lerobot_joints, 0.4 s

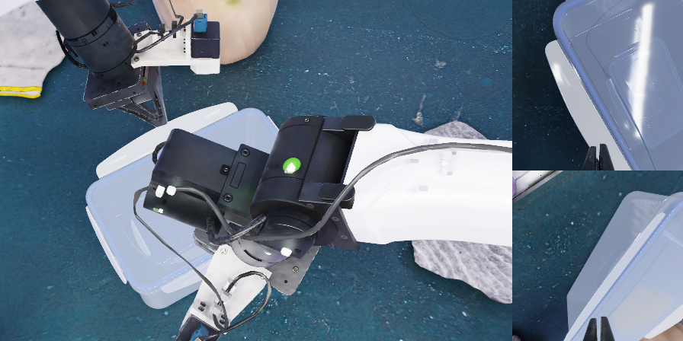R joints 77 92 71 -54 13 -81, 135 11 126, 28 16 -94, 44 85 28, 0. L joints -20 107 87 -69 24 70, 298 117 121, -15 -38 -91, -98 -5 18, 0. Camera -129 -3 731, 50 1 -86, 2 -100 0
{"right_j1.pos": 77.2, "right_j2.pos": 92.1, "right_j3.pos": 71.0, "right_j4.pos": -54.1, "right_j5.pos": 12.8, "right_j6.pos": -80.8, "right_grip.pos": 0, "left_j1.pos": -20.3, "left_j2.pos": 106.6, "left_j3.pos": 86.8, "left_j4.pos": -68.5, "left_j5.pos": 24.2, "left_j6.pos": 69.9, "left_grip.pos": 0}

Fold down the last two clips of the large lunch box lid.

{"right_j1.pos": 77.1, "right_j2.pos": 92.2, "right_j3.pos": 70.0, "right_j4.pos": -53.1, "right_j5.pos": 12.6, "right_j6.pos": -80.8, "right_grip.pos": 0, "left_j1.pos": -20.6, "left_j2.pos": 107.0, "left_j3.pos": 86.0, "left_j4.pos": -67.4, "left_j5.pos": 24.1, "left_j6.pos": 69.8, "left_grip.pos": 0}
